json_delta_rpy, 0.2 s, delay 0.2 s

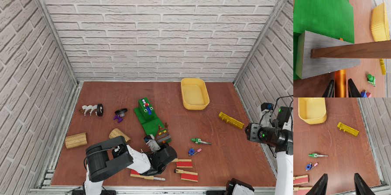R 204 -367 280, 60 -11 -79, -17 -98 1, 46. L 245 -33 32, 74 -32 -59, 30 -63 71, 21. Camera -131 70 901, 63 0 -77, 0 -100 0

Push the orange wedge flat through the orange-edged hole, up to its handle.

{"right": {"grip": 0.49}, "left": {"position": {"x": 1.1, "y": 0.6, "z": 0.0}, "grip": 0.30}}
